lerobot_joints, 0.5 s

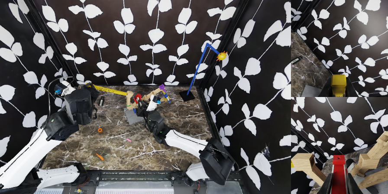R joints 47 81 45 35 24 37, 353 -30 275, 92 38 -2, 29 -74 -60, 24. L joints -46 66 87 -37 -56 -65, 297 202 458, 97 19 -15, 24 -58 78, 20. Camera -118 -48 892, 64 -1 -77, 0 -100 1
{"right_j1.pos": 46.6, "right_j2.pos": 81.1, "right_j3.pos": 45.1, "right_j4.pos": 35.4, "right_j5.pos": 24.3, "right_j6.pos": 37.0, "right_grip.pos": 25, "left_j1.pos": -46.3, "left_j2.pos": 65.5, "left_j3.pos": 87.3, "left_j4.pos": -36.6, "left_j5.pos": -55.7, "left_j6.pos": -64.5, "left_grip.pos": 21}

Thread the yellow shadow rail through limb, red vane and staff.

{"right_j1.pos": 46.6, "right_j2.pos": 81.1, "right_j3.pos": 45.1, "right_j4.pos": 35.3, "right_j5.pos": 24.3, "right_j6.pos": 37.0, "right_grip.pos": 0, "left_j1.pos": -47.1, "left_j2.pos": 66.1, "left_j3.pos": 86.1, "left_j4.pos": -35.0, "left_j5.pos": -56.4, "left_j6.pos": -65.2, "left_grip.pos": 0}
